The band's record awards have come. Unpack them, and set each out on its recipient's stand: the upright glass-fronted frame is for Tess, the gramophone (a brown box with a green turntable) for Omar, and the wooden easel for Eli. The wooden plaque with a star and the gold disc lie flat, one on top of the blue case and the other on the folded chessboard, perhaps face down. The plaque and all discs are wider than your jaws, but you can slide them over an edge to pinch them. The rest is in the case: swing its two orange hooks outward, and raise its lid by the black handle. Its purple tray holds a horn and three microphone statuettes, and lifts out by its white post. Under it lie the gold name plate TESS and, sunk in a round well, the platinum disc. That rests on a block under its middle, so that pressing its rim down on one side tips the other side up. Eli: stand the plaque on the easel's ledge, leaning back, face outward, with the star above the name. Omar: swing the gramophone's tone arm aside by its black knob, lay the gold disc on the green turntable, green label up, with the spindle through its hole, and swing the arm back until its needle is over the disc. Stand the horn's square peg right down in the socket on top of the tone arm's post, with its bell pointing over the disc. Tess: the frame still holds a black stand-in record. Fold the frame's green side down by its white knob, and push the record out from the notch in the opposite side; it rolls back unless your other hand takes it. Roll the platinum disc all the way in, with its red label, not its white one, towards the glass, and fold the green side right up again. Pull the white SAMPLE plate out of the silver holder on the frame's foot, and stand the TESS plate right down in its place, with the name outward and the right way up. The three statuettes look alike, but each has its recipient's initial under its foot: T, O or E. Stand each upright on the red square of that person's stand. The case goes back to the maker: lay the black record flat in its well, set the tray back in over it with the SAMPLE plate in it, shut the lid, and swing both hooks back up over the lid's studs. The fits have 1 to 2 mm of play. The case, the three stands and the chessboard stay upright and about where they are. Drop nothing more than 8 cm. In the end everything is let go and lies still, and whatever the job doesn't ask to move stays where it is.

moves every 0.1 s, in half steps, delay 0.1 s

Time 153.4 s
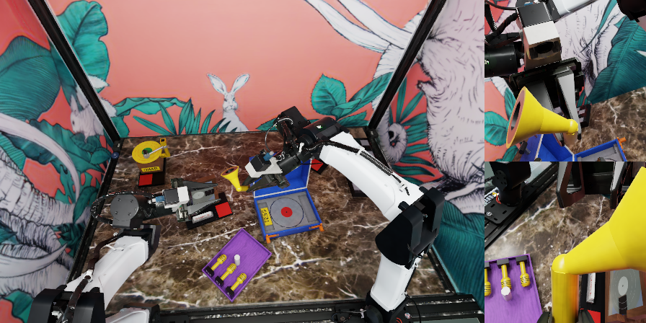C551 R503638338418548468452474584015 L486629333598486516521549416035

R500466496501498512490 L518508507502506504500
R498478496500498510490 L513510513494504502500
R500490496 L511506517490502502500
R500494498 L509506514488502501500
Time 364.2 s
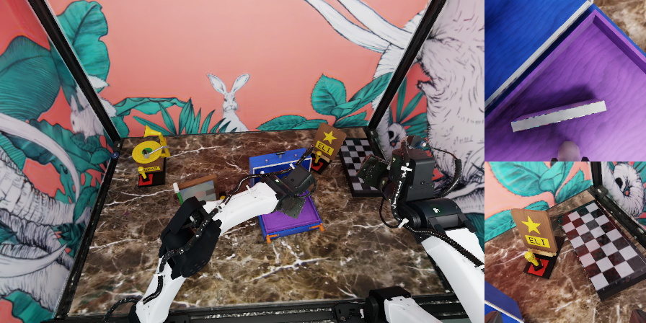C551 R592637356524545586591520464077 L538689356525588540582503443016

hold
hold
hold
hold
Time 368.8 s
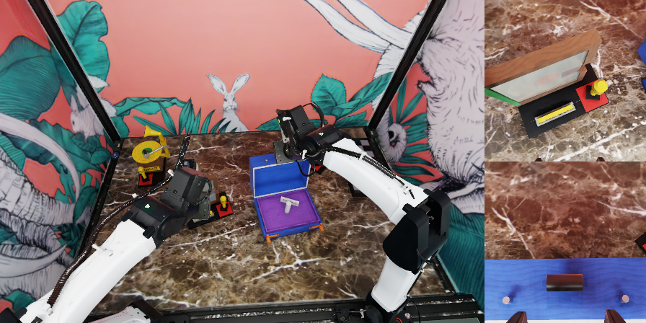C551 R533652382488576564598498522046 L467655343504575566600499494034

R498506502 L423476486508484494500
R498506502 L425476487508486494500
R498506502 L432476489506488494500
R498504502 L442478489506490494500
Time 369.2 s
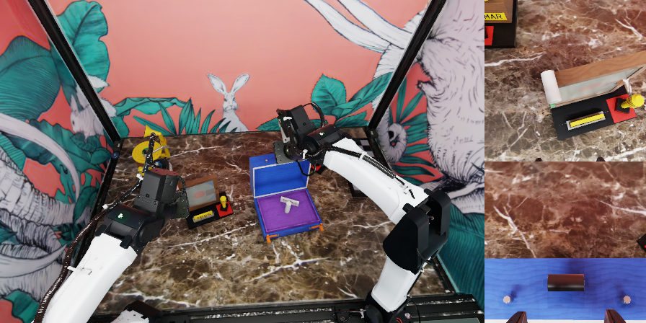C551 R533653382486576563597498523046 L453652342497572570600496508034

R500504502 L456484490504494496500
L478490491
L484490493504500496500
L486490495504500496500
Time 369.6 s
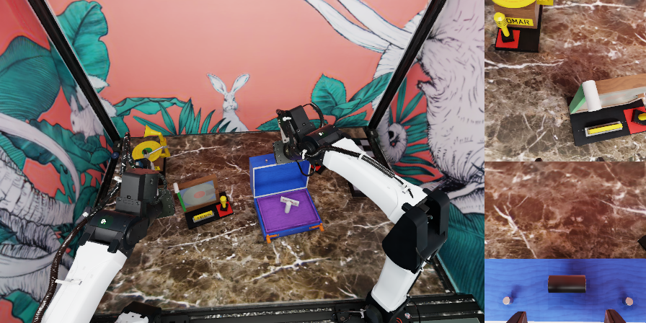C551 R533653382486576563597498523046 L445650341493570571599495515034

L480488497504496496500
L484484499506498496500
L486484499506498496500
L488482499508500498500
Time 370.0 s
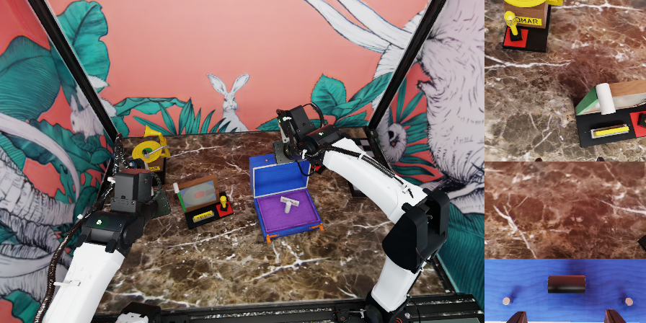C551 R533653382486576563597498523046 L441650341491570571598494519034

L488480501508500498500
L488480501508500496500
L494482502508500496500
L500482502508502496500
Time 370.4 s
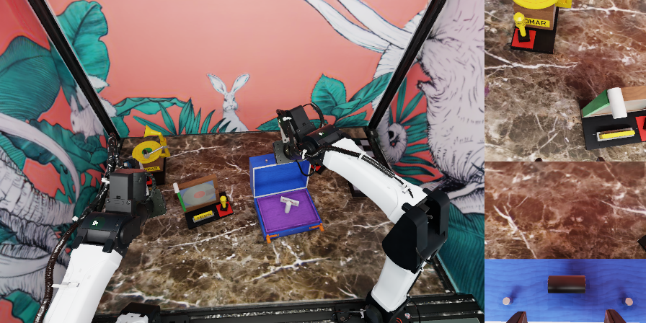C551 R533653382486576563597498523046 L438650341489570571597494522034

L504482502508504498500
L506482502508504498500
L504482502508504498500
L504482502508504498500
L504484502508504498500
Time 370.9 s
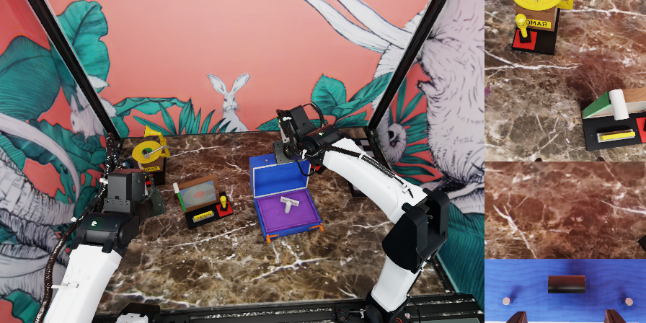C551 R533653382486576563597498523046 L438649341489569571597493522034

L502488502
L502494502
hold
hold
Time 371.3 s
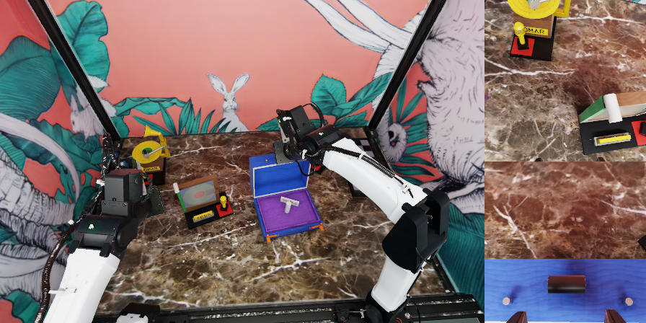C551 R533653382486576563597498523046 L439647342490567574598492520034

hold
R498510510
R493518518
R493522522
R493522522
R495512518
